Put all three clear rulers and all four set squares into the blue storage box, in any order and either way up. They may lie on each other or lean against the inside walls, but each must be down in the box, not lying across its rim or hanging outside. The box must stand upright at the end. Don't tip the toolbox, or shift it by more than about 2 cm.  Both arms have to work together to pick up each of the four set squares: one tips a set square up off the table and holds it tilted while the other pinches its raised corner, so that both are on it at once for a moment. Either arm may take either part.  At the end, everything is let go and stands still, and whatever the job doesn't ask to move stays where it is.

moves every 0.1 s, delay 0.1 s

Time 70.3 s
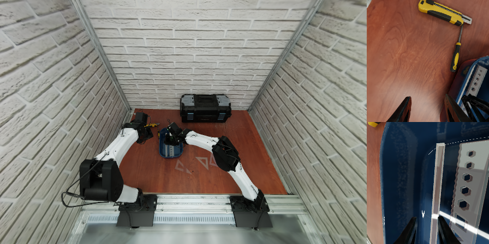C551 R469688357444580521583554514026 L439668354488591539588491547047

R514460496499501495500 L505500497500500499510
R525465491497501492500 L510501495501500497510
R524474492497501492500 L511501494501501496505
R530477491498501492500 L520500489502501493500
R539482492499501491500 L531495487504502490500
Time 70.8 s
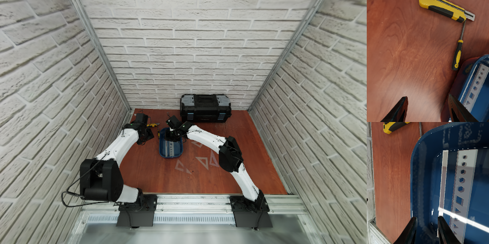C551 R473674355448583520586550512026 L440670352489592537587491548056

R545487490498501490500 L537493486505503488500
R549495490498501490500 L542493484505502485500
R548503489498501490500 L544494483505502483500
R549509487497501489500 L547495481504502482500
R536508490498500491500 L537494486504501485500
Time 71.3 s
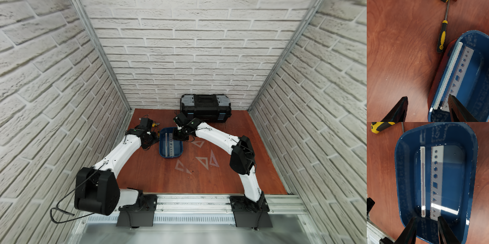C551 R489669352457588520590542509026 L453671346503592540587478544056

R536509491499500492500 L538494487504501485500
R538512491499500492500 L540494486504501484500
R545515489498500491500 L546495482504502483500
R534511494500500493500 L537494486504501485500
R534511494500500493537 L537493487504501485500
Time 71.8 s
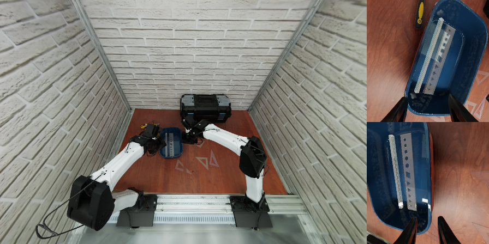C551 R504673348467593517594533506026 L467671338519589541584464540056

R536513492500500493537 L539493487504501484500
R542516490499500492519 L546493483504502482500
R534512495500500494500 L537492486504501484500
R533511496501500494500 L537491488504500484500
R534513494501500493500 L540490487505500483500
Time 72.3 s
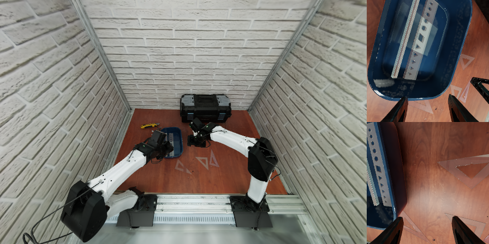C551 R518678344475596515597525504062 L480672332533584542579450537056

R541516490500500492500 L546491483505502481500
R534513494500500493500 L537491488504501484500
R535513494500500493500 L536489490504500483500
R536514493500500493500 L540487490504500482500
R543517489499500491500 L546489484505502481500
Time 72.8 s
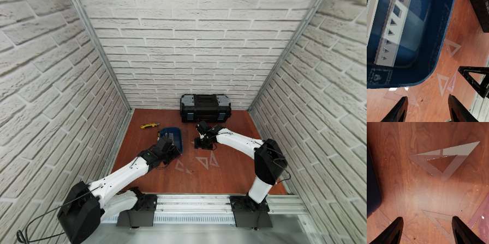C551 R531682341482597514598517502062 L494672325547577543571438533056

R535514492499500492500 L536488488504501484500
R533513493499499493500 L536487490505500483500
R533514493499499493500 L539486491505499482500
R536516490499499492500 L542488488505500482500
R529513492499500493500 L534490492504499485500
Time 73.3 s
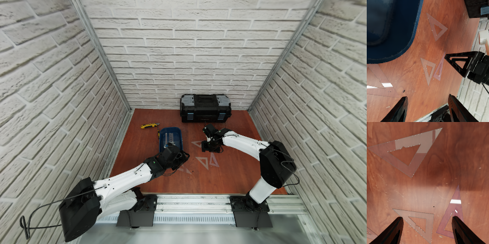C551 R544687338491599512600510500062 L508672317561567542561426529056

R521510494499499495500 L528489496504498486500
R516508496500499496500 L524488498504498487500
R515508496500499496500 L524489496503499488500
R514508495499499496500 L521490496503499489500
R512507495499499497500 L518491496503499490500
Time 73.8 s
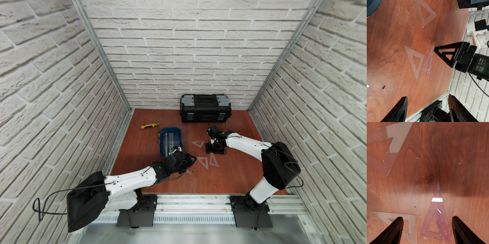C551 R551689337495599512600505500062 L517671314569558542552419527056

R511506495 L514492497503499492500
R509506495 L513492498502499493500
R507505496 L512492498502499493500
R506504496 L512493497502499493500
R506505496 L512494496502500494500
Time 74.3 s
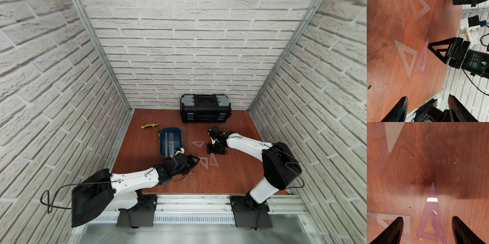C551 R552690337496599512600504500062 L522671312573553543547416526056

R506505495 L509494497502500495500
R506505495 L506494499501499496500
R506505495 L504494500501499496500
R506504495 L503495499501499497500
R506504495 L504496499501500497500
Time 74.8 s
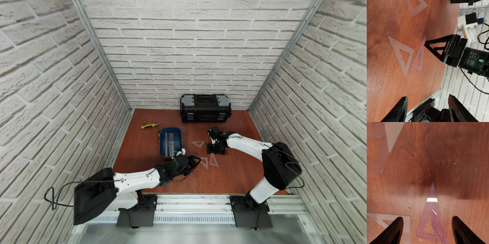C551 R553690337496599512600504500062 L524670312574551543545414525056

R505503496 L503496498
R504502497 L503497498
R504502497 L503497498
R504502497 L503497498
R503502497 L503496498
R503502497 L503497498
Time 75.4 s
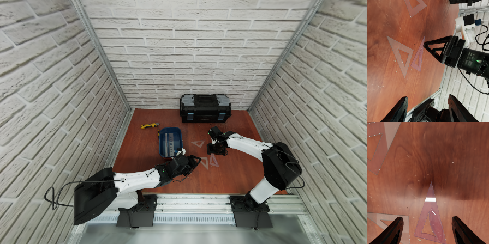C551 R553691337496599512600504500062 L524670312574551544544414525056

R503502497 L502497499
R503502497 L502498499
R503502497 L502498499
R503502497 L502498499
R503502497 L501498499
R502502498 L501498499
R501501499 L501498499
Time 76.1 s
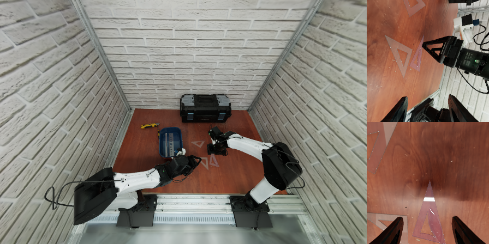C551 R554691336497599512600503500062 L524670312575550544543413525056

L502498499
L502498499
L501498499
L501499499
L501499499
L501498499
L502498499
L502498499
R500503498498501499500 L502498499
R501506497497501498500 L501498499
R500508497497501498500 L501498499
R500510497497502498500 L501498499
R499513496496502498500
R500513496496502498500
R500514495495502498500
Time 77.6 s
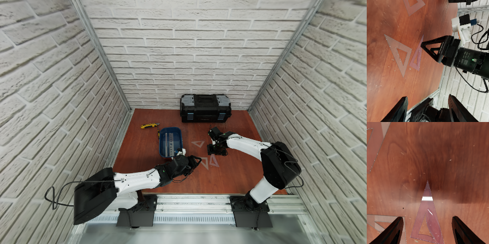C551 R554692336498599510600502500062 L524670312575550543543413525056

R501514495495502498500
R500514495495502498500
R500514495495502498500
R500514495495502498500
R500514495496502498500
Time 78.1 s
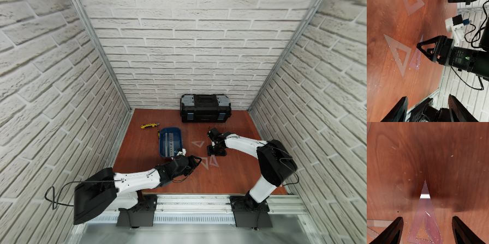C551 R555696335500600507600500500062 L524669312575549544543413525056

R500514495496502498500
R500514495496502498500
R502515494495502498500
R502516494495502497500
R501515494495502497500
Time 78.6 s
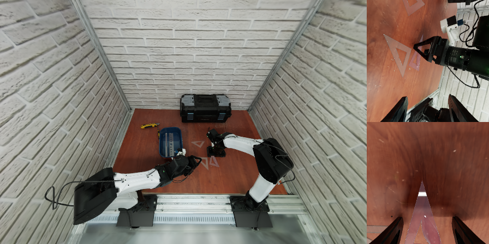C551 R555698334502600503600498500062 L524669312575549544543413525056

R500500500500500500500
R500500500
R500499499
R499500499
R500503496498500499495
R502506493497500499495
R503508491496500498490
R503510489495500498490
